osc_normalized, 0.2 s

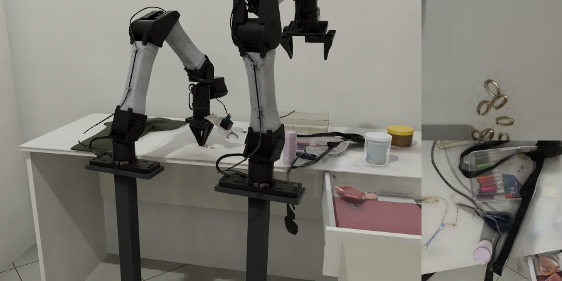R 279 -244 320, 49 1 -87, 0 -100 -1, 95. L 312 103 13, 1 0 -100, -98 18 -1, 9. Camera -960 -482 429, 88 38 -28, 40 -92 0

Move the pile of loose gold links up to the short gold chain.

[0.000, 0.000, 0.000, 0.000, 0.000, 0.000, -1.00, 0.005, -0.007, 0.090, -0.002, -0.007, -0.009, 0.86]
